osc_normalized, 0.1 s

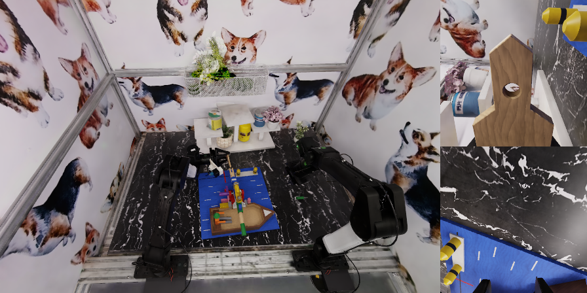R 308 -240 117, 21 22 -95, -91 -32 -27, 32. L 477 28 86, 12 -99 1, -5 -2 -100, 43. Camera -145 74 863, 66 -1 -75, -3 -100 -2

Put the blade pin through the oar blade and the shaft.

[-0.031, -0.031, -0.039, -0.081, 0.028, -0.055, 0.28, 0.006, 0.002, 0.013, -0.001, -0.006, -0.009, 1.00]
